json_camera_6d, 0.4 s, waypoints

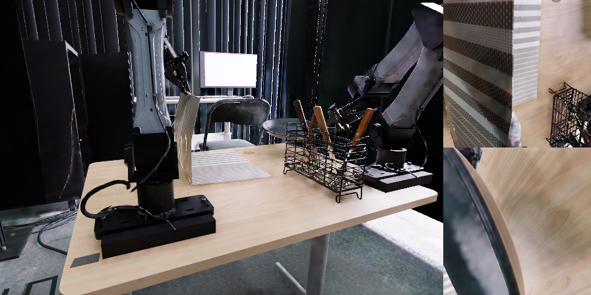R 339 -56 877, -71 48 52, 57 82 0, 7. L -103 -166 723, 48 79 39, 82 -56 13, 9. Camera 249, 0 -97 -24
{"right": {"position": [0.339, -0.056, 0.877], "rotation": [0.425, -0.296, 0.855, 0.568, 0.823, 0.003], "gripper": 0.007}, "left": {"position": [-0.103, -0.166, 0.723], "rotation": [-0.322, -0.257, 0.911, 0.818, -0.560, 0.131], "gripper": 0.009}}

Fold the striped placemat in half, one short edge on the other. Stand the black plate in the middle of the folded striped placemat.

{"right": {"position": [0.334, -0.033, 0.859], "rotation": [0.398, -0.189, 0.898, 0.555, 0.829, -0.071], "gripper": 0.000}, "left": {"position": [-0.041, -0.157, 0.742], "rotation": [-0.287, -0.239, 0.928, 0.757, -0.650, 0.066], "gripper": 0.000}}
